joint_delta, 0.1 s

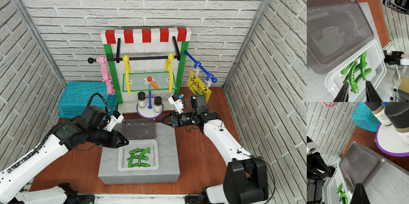R joints 10 81 61 -29 -58 9, 307 -103 237, 18 90 -40, 50 -44 -75, 0. L joints -35 68 64 -50 29 -27, 196 63 241, 13 -69 -71, -36 -70 62, 24. Camera -115 -57 903, 62 0 -78, 0 -100 1

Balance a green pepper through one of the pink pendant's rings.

L398521551434378386501
